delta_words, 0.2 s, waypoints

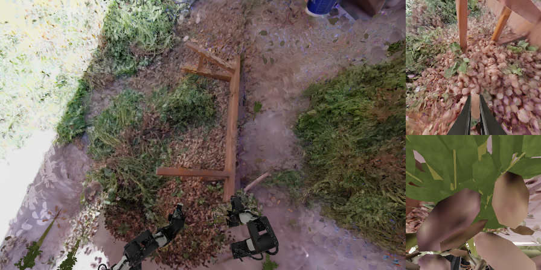R 143 1439 132, -42 91 -6, 15 0 -99, 30. L -145 1428 198, 18 51 84, 97 7 -25, 13. Camera 1520, 0 89 45, 100 0 0

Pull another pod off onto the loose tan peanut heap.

R right 0 tipaway 0 close 30 L right 32 up 14 away 50 tipaway 4 cw 4 tipright 5 close 3
